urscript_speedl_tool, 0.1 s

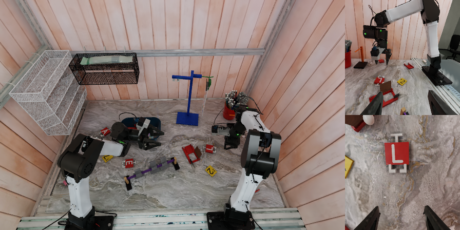R 289 812 473, -21 98 -1, 25 6 97, 61. L -59 682 422, 98 -6 -18, -19 -16 -97, 62. Camera 893, 0 77 64, 100 0 0

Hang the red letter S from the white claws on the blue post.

speedl(in_tool([-0.118, 0.055, -0.009, -0.10, -0.14, 0.69]), a=5) # right
rq_move(82) # right
speedl(in_tool([0.000, 0.000, 0.000, 0.00, 0.00, 0.00]), a=5) # left
rq_move(81) # left
